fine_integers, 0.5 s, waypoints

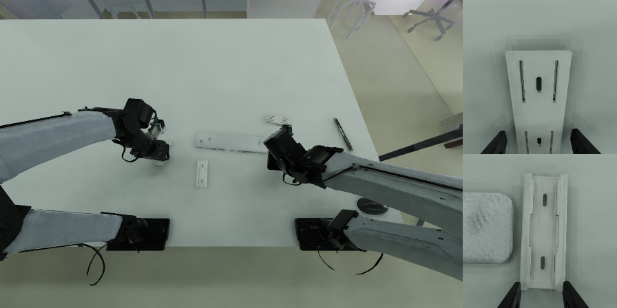R 249 -173 29, 46 -5 -89, -9 -100 1, 40. L 258 283 19, 0 1 -100, -16 -99 -1, 60. Camera 58 2 558, 36 0 -93, 0 -100 0
24902,-17273,2935,30180,-1253,7309,3965,25813,28313,1937,-31261,2522,-53,5999

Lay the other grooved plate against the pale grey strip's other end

24977,-16556,2279,30206,-946,7458,0,23526,23909,6536,-31286,1737,-17,6120
